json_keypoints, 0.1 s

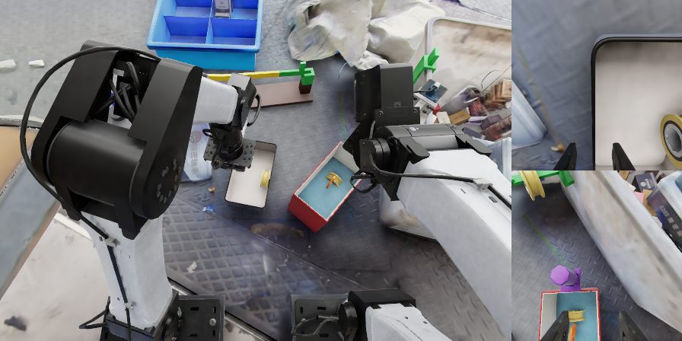R 285 -230 216, 44 -45 -78, -70 -71 2, 42. L 324 57 50, -2 0 -100, -20 -98 0, 30. Camera 56 4 659, 39 0 -92, -1 -100 0
{"right": {"points": [232.9, -176.1, 309.4, 307.1, -208.0, 215.4, 263.5, -252.4, 216.6]}, "left": {"points": [326.9, 57.2, 170.0, 319.3, 32.6, 50.1, 329.5, 82.0, 49.9]}}

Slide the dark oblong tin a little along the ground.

{"right": {"points": [232.9, -176.1, 309.4, 307.2, -207.9, 215.3, 263.5, -252.4, 216.5]}, "left": {"points": [325.1, 58.8, 160.5, 321.1, 33.4, 40.7, 331.1, 82.2, 40.3]}}
